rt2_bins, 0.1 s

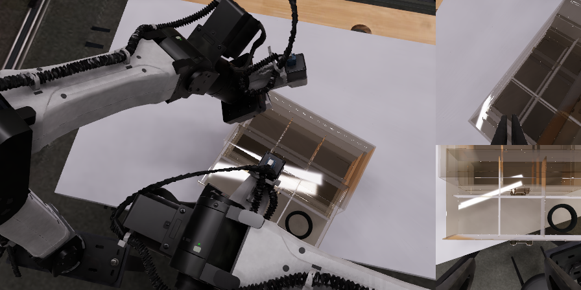R 104 -57 139, 38 -14 -91, -35 -94 0, 76. L 313 -63 119, 19 -60 -78, -96 -30 -1, 5. Camera 14 -40 709, 33 7 -94, 20 -98 0

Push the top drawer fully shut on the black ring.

0 127 127 120 127 128 128 44 128 128 128 128 128 128 238
